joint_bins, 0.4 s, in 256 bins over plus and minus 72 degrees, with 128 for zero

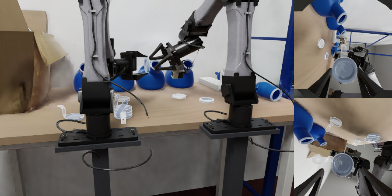R joints 5 96 65 -38 -62 93, 328 -18 169, 9 90 -43, -95 -5 -30, 90. L joints -7 96 22 71 54 -92, 326 25 161, 48 -88 -4, 9 0 100, 62. Camera -577 173 276, 95 -17 -26, -17 -98 0

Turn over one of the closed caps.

131 128 126 136 130 136 250 128 128 128 128 128 128 137
